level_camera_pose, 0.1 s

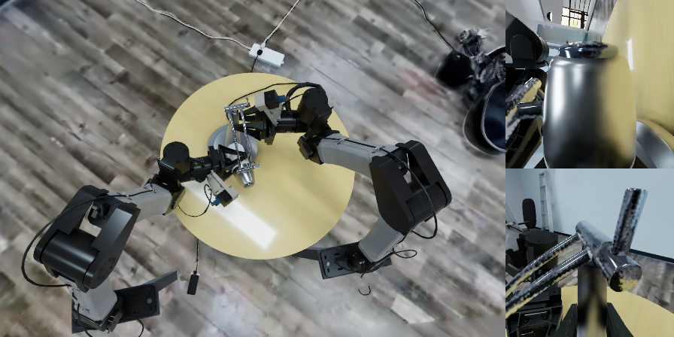R 11 592 293, -100 3 -3, -3 2 100, 27. L 28 683 225, 95 15 27, -9 98 -20, 42. Camera 775, 8 96 28, 100 -8 0
R503648323400503497497502600027 L507671306595515527491598480042

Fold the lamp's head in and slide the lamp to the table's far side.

R499647330400502494494497600000 L504672313594516529491597475000
